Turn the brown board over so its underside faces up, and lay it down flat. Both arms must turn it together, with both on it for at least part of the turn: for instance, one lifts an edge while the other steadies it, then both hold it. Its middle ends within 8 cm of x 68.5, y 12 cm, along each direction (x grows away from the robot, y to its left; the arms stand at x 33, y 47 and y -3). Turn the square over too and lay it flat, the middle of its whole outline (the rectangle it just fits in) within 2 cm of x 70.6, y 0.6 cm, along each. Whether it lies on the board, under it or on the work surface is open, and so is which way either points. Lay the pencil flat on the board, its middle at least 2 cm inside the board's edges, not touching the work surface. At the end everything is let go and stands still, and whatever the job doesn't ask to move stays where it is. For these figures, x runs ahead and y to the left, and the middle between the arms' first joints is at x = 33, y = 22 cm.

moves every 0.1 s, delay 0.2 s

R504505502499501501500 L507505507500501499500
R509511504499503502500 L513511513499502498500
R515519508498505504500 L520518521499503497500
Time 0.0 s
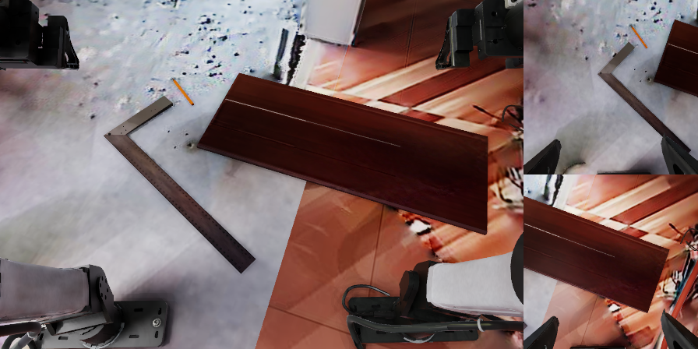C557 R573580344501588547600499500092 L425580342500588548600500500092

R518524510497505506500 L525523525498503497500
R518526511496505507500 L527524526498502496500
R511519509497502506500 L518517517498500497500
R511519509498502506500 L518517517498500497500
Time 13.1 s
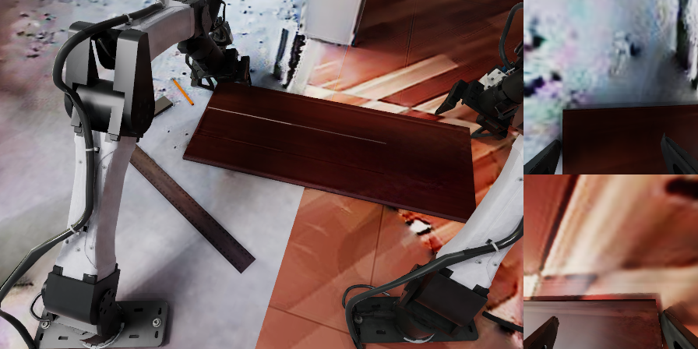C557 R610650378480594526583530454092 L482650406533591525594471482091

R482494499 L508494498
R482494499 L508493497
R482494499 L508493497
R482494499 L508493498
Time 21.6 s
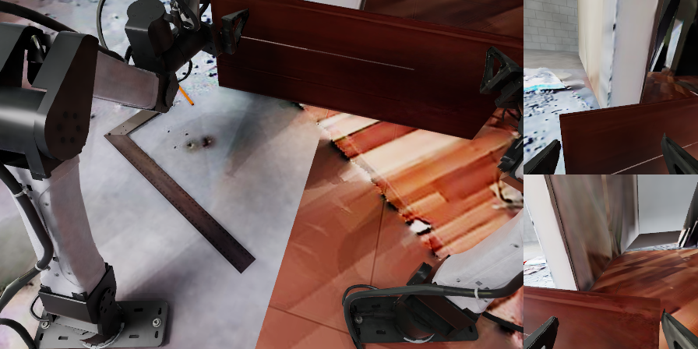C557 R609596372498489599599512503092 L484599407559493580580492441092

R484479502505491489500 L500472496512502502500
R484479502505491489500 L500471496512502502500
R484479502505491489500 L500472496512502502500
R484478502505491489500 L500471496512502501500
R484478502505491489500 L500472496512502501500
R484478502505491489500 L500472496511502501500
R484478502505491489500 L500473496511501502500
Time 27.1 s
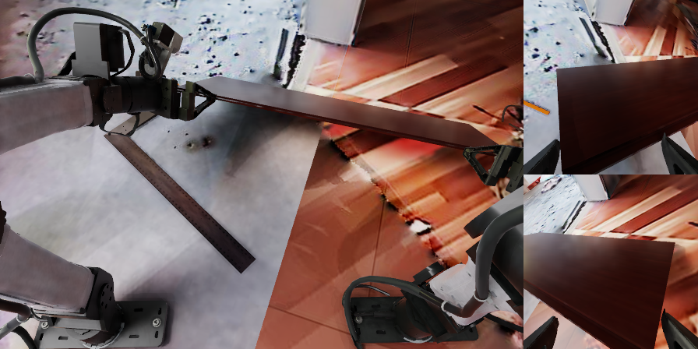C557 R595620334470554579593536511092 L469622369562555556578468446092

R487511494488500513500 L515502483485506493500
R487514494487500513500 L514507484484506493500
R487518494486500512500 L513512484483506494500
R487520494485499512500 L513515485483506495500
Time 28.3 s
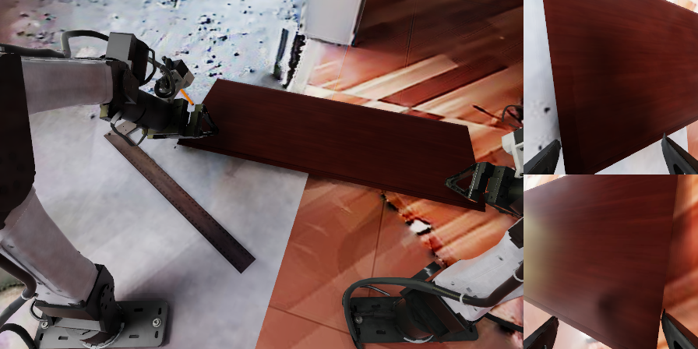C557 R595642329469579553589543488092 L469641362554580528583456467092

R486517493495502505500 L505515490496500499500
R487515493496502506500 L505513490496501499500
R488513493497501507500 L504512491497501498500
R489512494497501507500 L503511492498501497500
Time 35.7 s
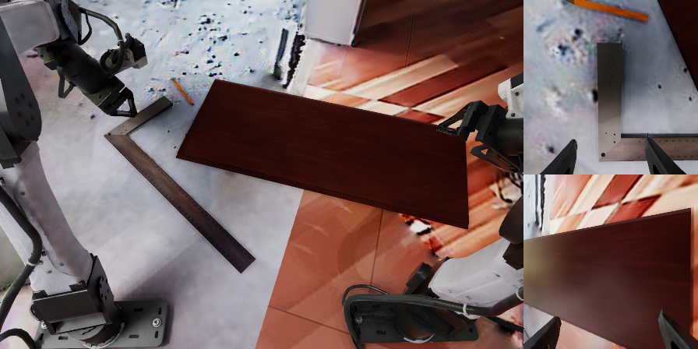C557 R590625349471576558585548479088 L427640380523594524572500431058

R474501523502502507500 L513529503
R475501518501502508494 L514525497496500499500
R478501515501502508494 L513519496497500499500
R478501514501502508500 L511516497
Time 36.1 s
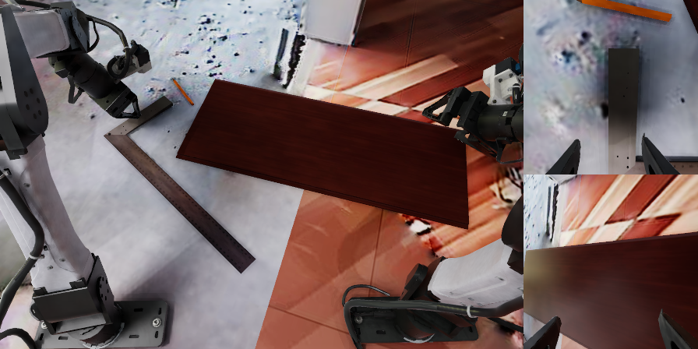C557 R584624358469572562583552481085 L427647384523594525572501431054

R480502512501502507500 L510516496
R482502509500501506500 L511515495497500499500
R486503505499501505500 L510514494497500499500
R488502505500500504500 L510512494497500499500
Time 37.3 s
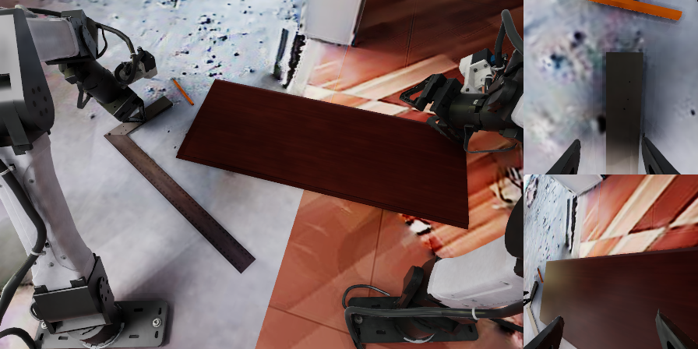C557 R575624365465565567578560482082 L428651385524594525572501431054

R494504500 L509512494
R494504500 L509511494
R495503500 L509511494
R497503500 L509511494
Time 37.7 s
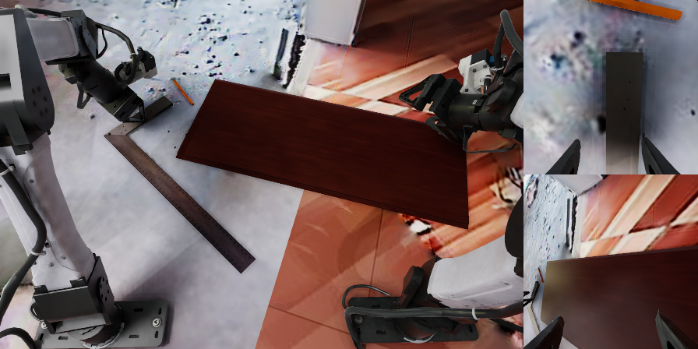C557 R574624365464565566577561482082 L428651385524594525573501431054

R499502500 L509511494
L509511494
L509511494
L509511494
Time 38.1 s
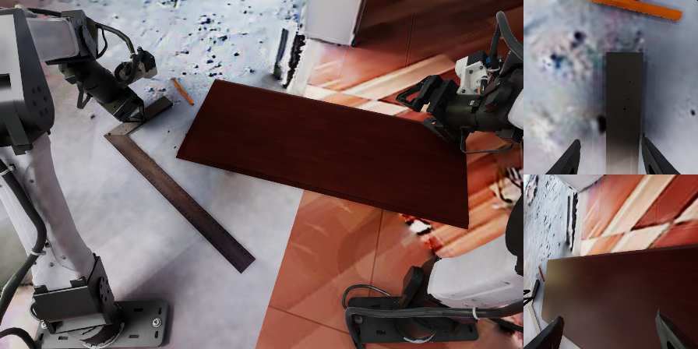C557 R573625365463566566577561482082 L428651385524594525573500431054

L509511494
L509511494497500500460
L509511494498501500460
L505511496498500501466
L502511495498500502468
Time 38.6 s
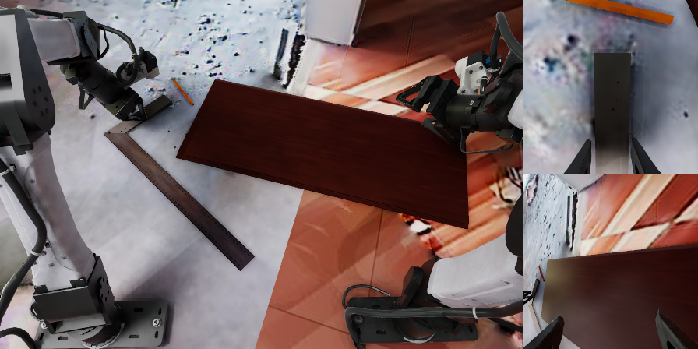C557 R573625365463566566577561482082 L430651385526593525572499431032

L502511495498500502468
L502511495498500502468
L502510495
L502511495
L502511496
L502510496
L502511495
L502511496
L502511495
L502511495
L502511495
L502511495
L502511495
L502511495
L502510496
R496499502501500501500 L502505496
R492499504 L502499495
R482499508502500504500 L504490495497499499490
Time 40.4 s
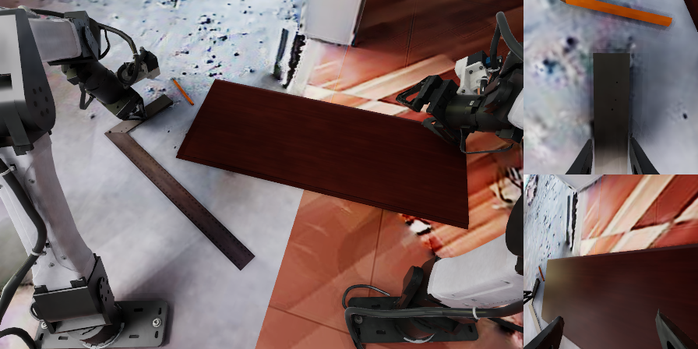C557 R573625365463565566577561482082 L430651385526593525572499431032

R475500510503500507500 L505480495496498497490
R468499512503500510500 L507474496495495491490
R464499511502500512500 L510469501496493485490
R460498510501500513494 L513468504496491480500
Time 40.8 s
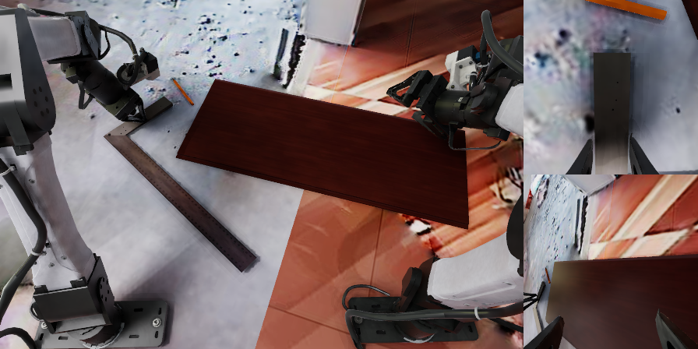C557 R566623370460560569575565488082 L431649381527595518573493432000

R460499508500500514494 L514468505496490477500
R500500500500500500500 L500500500500500500500
R500500500500500500500 L500500500500500500500
R503497502502500498500 L498501497
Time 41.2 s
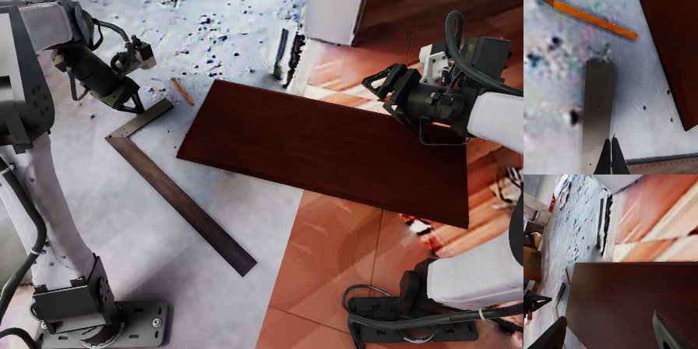C557 R554622373451553570568573493077 L434644382538591516576479438000

R498494505504499498500 L502497496
R499497502 L502496499
R499497502 L502496499
R499498501 L502496499
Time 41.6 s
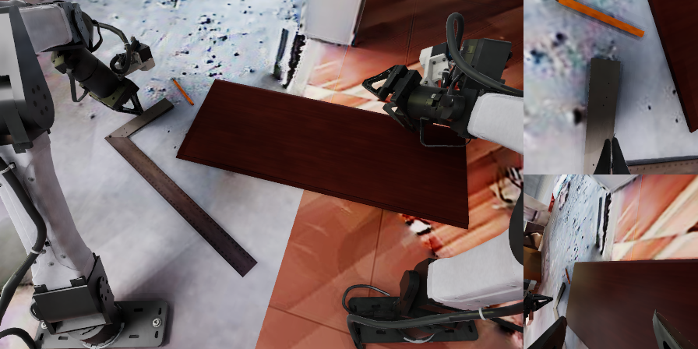C557 R556622373453552571569572493077 L433645381536592516576480438000

R499498501 L502495500
R500498501 L501495501
L501495502
R501498501 L501495503
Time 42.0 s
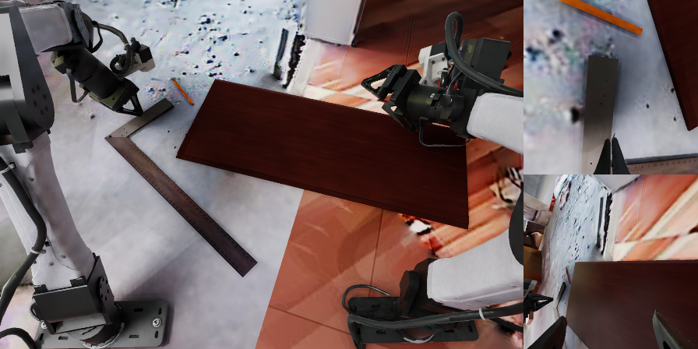C557 R556622373452552571569572493077 L433645380536592514576479439000

L501496503
R501498501 L501496503
R501498501 L500497502
L500497502
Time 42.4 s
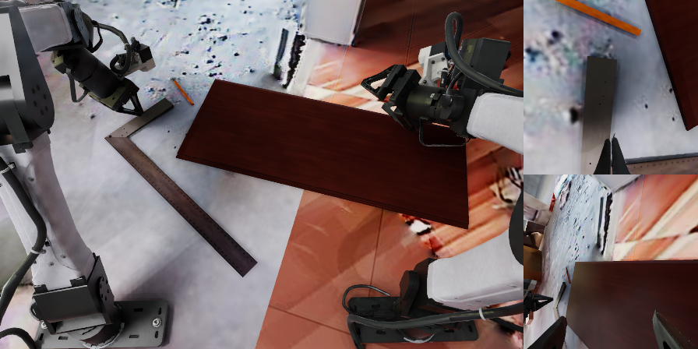C557 R556622373452552571569572493077 L433645380537592514576479438000

L500497501
L500498501
hold
hold
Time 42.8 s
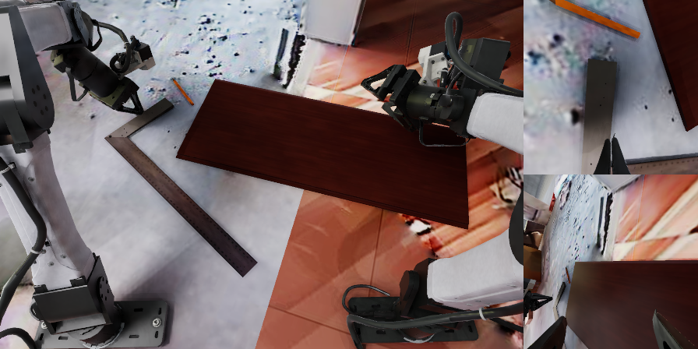C557 R556622373453552571570572494077 L433645381537592515576479438000

L499500500501500501514
L498500500502501502508
L497502499503502504519
L496503498504503506513
L495505495505504508525
L495505492505504509518
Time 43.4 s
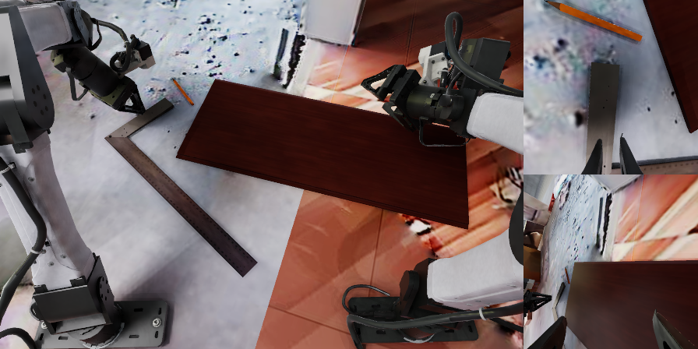C557 R556622373453552571570571494077 L433645382536592518575482436021

L495502492505504510524
L496501492505504510517
L496501493504504509515
L497502492503503508508
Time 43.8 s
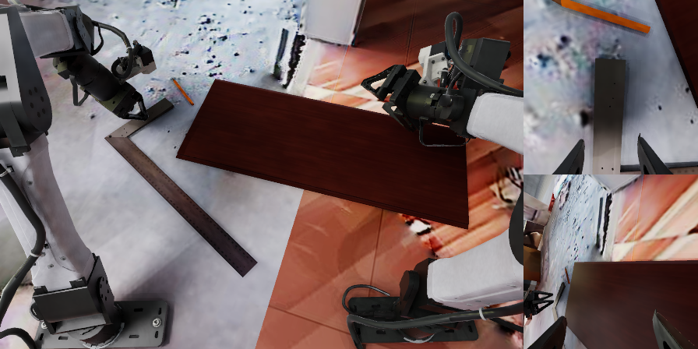C557 R556622373453552571570571494077 L432647382530593522574492433054

L497501493501502506500
L499500493500501504500
L499499494500501503500
L500499494500500503500
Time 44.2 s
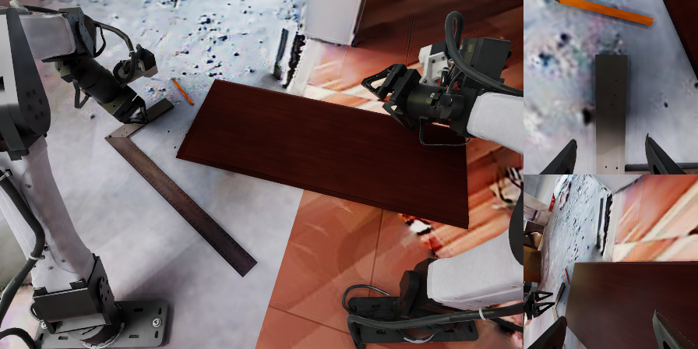C557 R556622373453552571570571494077 L431647382527593523572496431061

L500499494
L500499495
L499499498
hold
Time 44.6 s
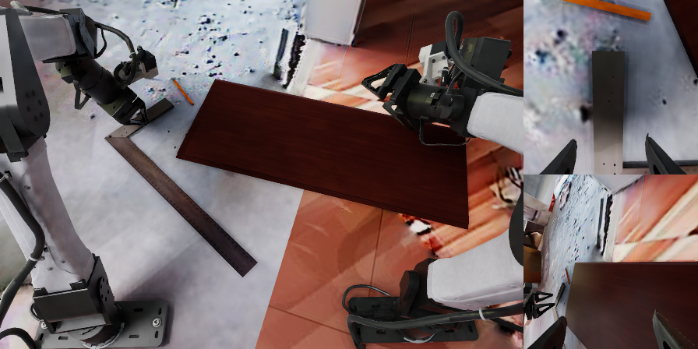C557 R556622373453552571570571494077 L431647380525594523572497431061

hold
hold
hold
hold
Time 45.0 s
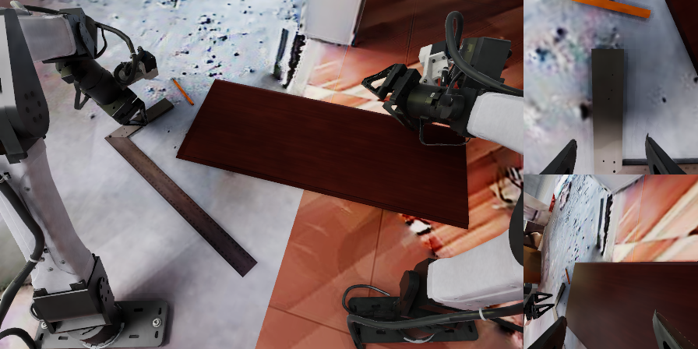C557 R556622373453552571570571494077 L431647380524594523572498431061

hold
L501504502
L502508504
L503512504
L504515502
L504518500497500500500
L503521499496499500500
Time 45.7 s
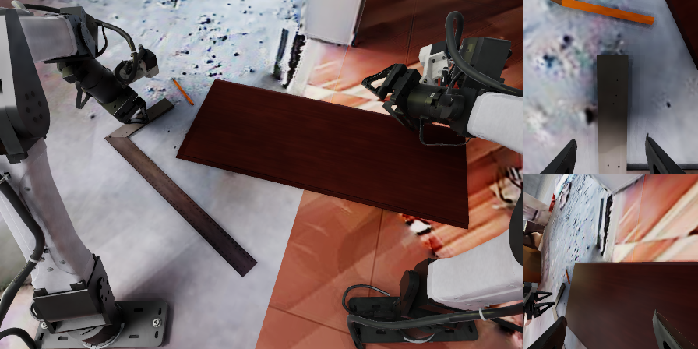C557 R556622373453552571570571494077 L431647382524593526572501430061

L503523498495499500500
L502524498495499500500
L502526497494499500500
L501526496494499499500
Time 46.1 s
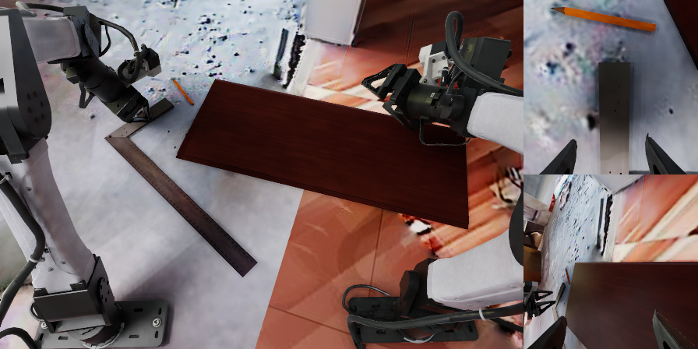C557 R556622373453552571570571494077 L432647384523593528572503430061

L501524495494499499500
L501522495494499499500
L501520495494499499500
L501520495494499499500
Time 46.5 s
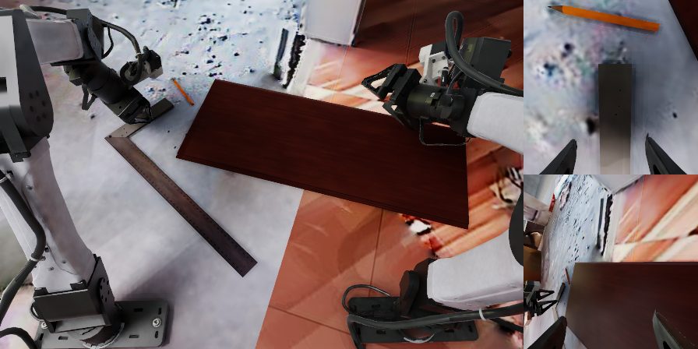C557 R556622373453552571570571494077 L432649384523593528572503430061

L501520495494500499500
L500516496495500499500
L500508498
L500502500
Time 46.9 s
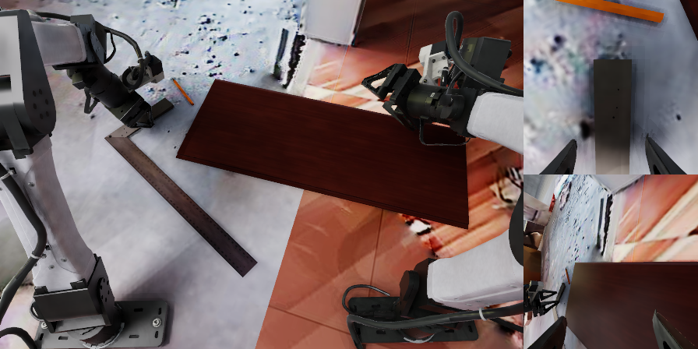C557 R556622373453552571570571494077 L432653383524594524572500431061

L500502500
L500502500
L500502500
L500502500
L500502500
L500502500
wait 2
L500502500
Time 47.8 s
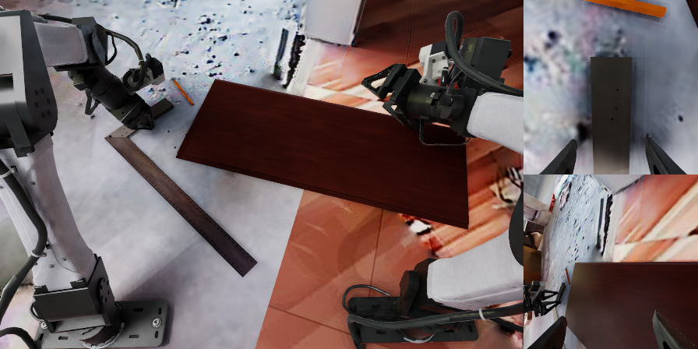C557 R556622373453552571570571494077 L432653383524594524572499431061

L500502499500500500460
L500502499500500500460
L501502498499500500460
L500502498499500500468
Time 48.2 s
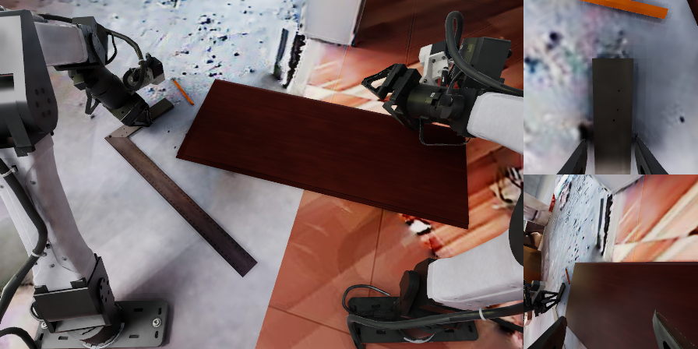C557 R556622373453552571570571494077 L432653383524594524572499430032

L500502498499500500468
L500502498500500500468
L500502498
L500502498
L500502498
L500502498
L500502498
L500502498
L500502498
L500502498
L500502498
L500502498
L500502498
L500502498
L500502498
R497500500500500501488 L500496498
R493500501500500502488 L500491498
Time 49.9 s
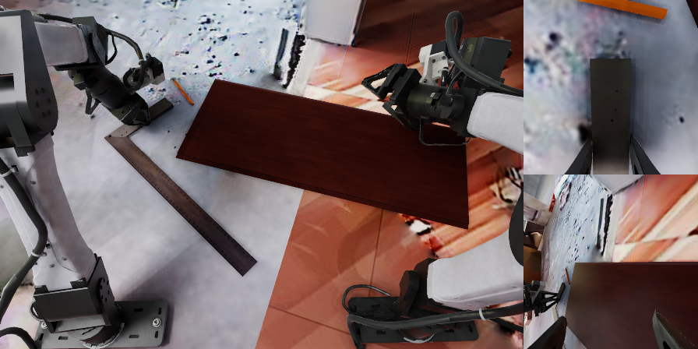C557 R556622373453552571570571494077 L432653383524594524572499430033

R486499502500499505494 L501481498498499498490
R482499501500499507500 L502471499498498496490
R475501500499499510500 L505466502498495490490
R470504497498498512500 L508461510500493485490
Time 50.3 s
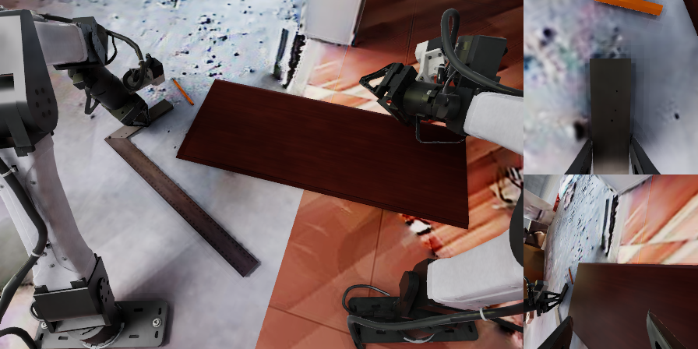C557 R552619375451549572569573498065 L433653380525595518572494431033

R466508493495498514500 L511457514501490480490
R465510491494498515500 L510455514501488477490
R465509490494497515500 L511455513500488476490
R465510488493497515500 L513455512500488475490
